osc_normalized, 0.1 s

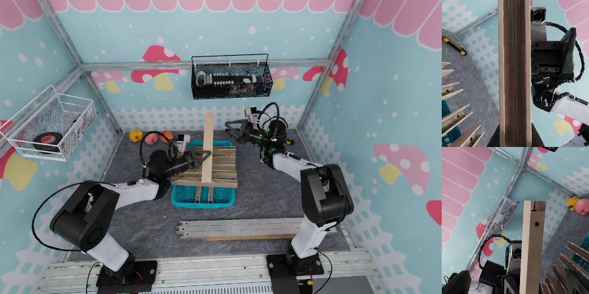R 429 -78 310, 34 93 11, 48 -7 -87, 86. L 352 6 244, 37 -93 8, -44 -10 89, 19. Camera -90 -22 795, 65 -3 -76, -4 -100 1

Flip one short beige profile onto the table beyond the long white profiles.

[0.003, 0.015, 0.010, 0.014, 0.004, 0.019, -0.81, 0.007, -0.004, 0.007, -0.023, 0.020, 0.006, 1.00]
